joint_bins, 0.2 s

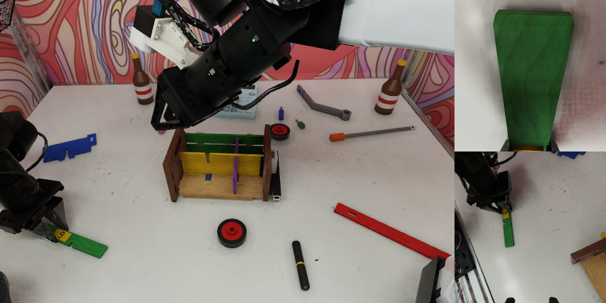R joints 56 85 83 -43 -13 7, 202 58 253, 20 69 -70, 84 -49 -25, 21. L joints 8 81 39 -53 10 -61, 180 300 14, -6 -20 -98, 94 -34 1, 23. Camera -127 -34 495, 74 2 -68, 0 -100 -3

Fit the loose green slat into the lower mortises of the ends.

128 128 128 128 128 128 60 126 118 142 106 128 127 0
